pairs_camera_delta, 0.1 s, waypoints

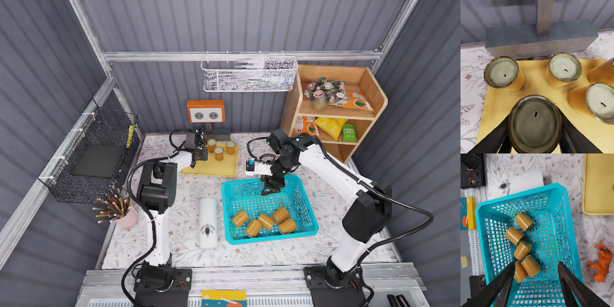R 126 125 786, -42 65 64, 7 -68 73, 64. L -152 -6 1062, 10 -7 99, 99 8 -9, 50. Camera 873, -1 -63 -77

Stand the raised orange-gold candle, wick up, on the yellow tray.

R: position x=+41 y=+41 z=+9 rotation rx=+6.0 ry=-6.8 rz=-29.5 grip=-1 | L: position x=-1 y=-7 z=+1 rotation rx=+1.0 ry=+0.0 rz=+0.5 grip=-42
